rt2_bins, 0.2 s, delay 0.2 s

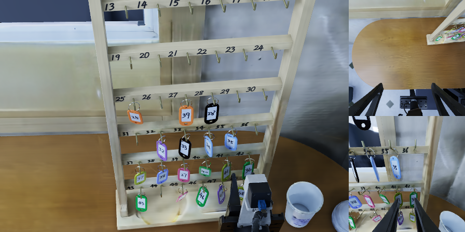R 455 -122 189, 100 6 7, 6 -100 -2, 30. L 272 278 321, 48 1 -88, 1 -100 -1, 93. Camera -4 4 949, 62 -1 -78, 0 -100 1

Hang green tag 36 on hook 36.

0 129 126 125 128 127 128 171 128 128 128 128 128 128 0
